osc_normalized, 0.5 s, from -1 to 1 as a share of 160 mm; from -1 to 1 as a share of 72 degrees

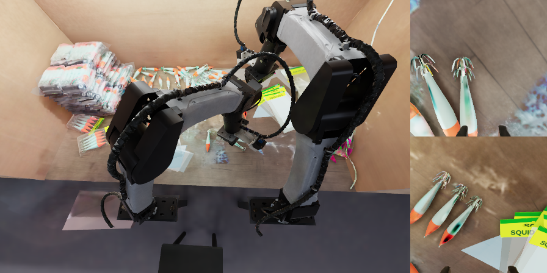R 444 -159 125, 7 6 -100, 61 -79 0, 42. L 237 -78 50, -18 -14 -97, -77 63 5, 24. Camera 29 6 568, 40 4 -91, 2 -100 -4

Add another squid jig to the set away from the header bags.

[0.000, 0.000, 0.000, 0.000, 0.000, 0.000, 0.11, -0.016, -0.026, -0.110, -0.002, -0.002, 0.004, 0.51]
